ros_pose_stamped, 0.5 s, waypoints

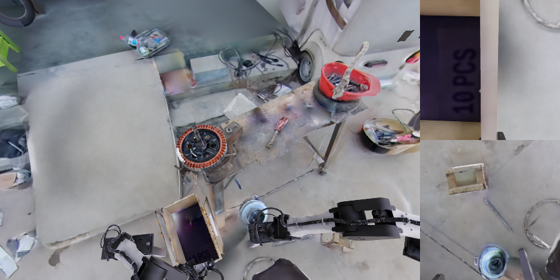R -102 -742 692, -6 -25 -97, -84 54 -9, 65. L -113 31 380, 15 -32 -94, -94 -33 -4, 6. Camera -96 -50 1529, 52 -3 -86, -9 -100 -2
right_pose: {position: {x: -0.1020, y: -0.7423, z: 0.6924}, orientation: {x: 0.470, y: -0.873, z: 0.096, w: 0.087}}
right_gripper: {position: 0.0653}
left_pose: {position: {x: -0.1129, y: 0.0313, z: 0.3800}, orientation: {x: 0.802, y: -0.570, z: 0.156, w: 0.089}}
left_gripper: {position: 0.0057}

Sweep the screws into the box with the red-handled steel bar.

right_gripper: {position: 0.0662}
left_pose: {position: {x: -0.0434, y: 0.0678, z: 0.3404}, orientation: {x: 0.829, y: -0.535, z: 0.160, w: 0.031}}
left_gripper: {position: 0.0000}
